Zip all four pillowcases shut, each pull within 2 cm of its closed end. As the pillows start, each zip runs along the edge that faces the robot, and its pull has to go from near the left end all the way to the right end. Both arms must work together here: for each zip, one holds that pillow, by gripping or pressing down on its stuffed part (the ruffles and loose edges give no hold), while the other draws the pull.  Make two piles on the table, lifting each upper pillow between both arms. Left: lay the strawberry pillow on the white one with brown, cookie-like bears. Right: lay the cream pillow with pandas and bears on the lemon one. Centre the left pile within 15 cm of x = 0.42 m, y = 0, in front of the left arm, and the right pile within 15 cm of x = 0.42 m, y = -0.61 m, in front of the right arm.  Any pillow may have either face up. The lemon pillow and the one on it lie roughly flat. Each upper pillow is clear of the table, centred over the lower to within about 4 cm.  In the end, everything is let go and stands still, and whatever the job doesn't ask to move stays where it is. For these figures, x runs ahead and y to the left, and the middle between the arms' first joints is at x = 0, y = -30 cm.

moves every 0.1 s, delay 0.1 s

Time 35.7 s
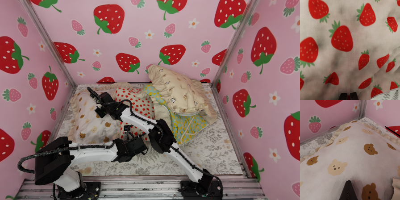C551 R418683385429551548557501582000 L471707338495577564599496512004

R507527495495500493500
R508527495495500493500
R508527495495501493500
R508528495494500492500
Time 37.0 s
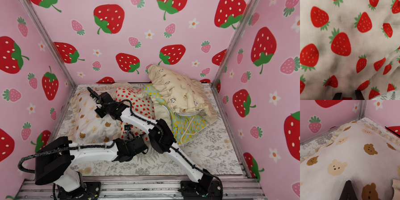C551 R419683385429552548557501582000 L472705339496576565599495512016

R534479479494501493500 L491484482
R534466480496501496500 L482484483498499502500
R531453482 L476485485498498503500
R535447483501503502514 L466488489498498504509
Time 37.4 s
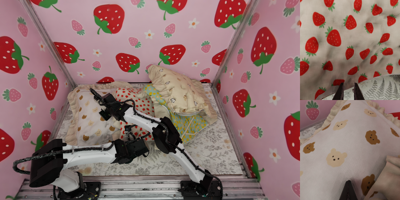C551 R428685379435562544557501582000 L474700335499576565599492510016

R537440483503505505509 L456491492498498504509
R538433486506506508506 L449494493498499505505
R523428496508506512504 L457501494497499507508
R509429504510505514506 L472507493496500507508
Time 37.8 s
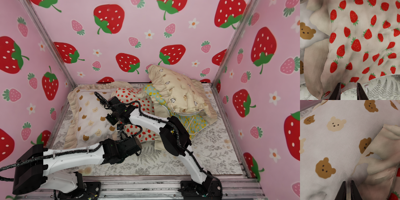C551 R440686371442570541558500582009 L466693335500574567599489512026

R514433504510507514500 L469508493495501507505
R527440498508508512500 L457506494495501507500
R538437493508510512500 L447503495495501506500
R525429500510509514508 L460503493496502505508
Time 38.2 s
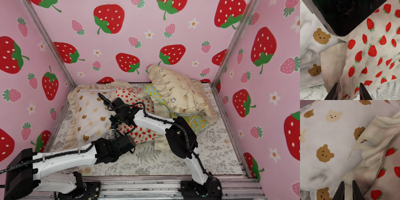C551 R449685367445572542561500579013 L456691336498574567598490514032

R510428508511507516508 L476509491495503506508
R513434506511507515500 L477511492494503506505
R526441499509509513500 L467509496493502506500
R538439494509510512500 L458505498494501504500
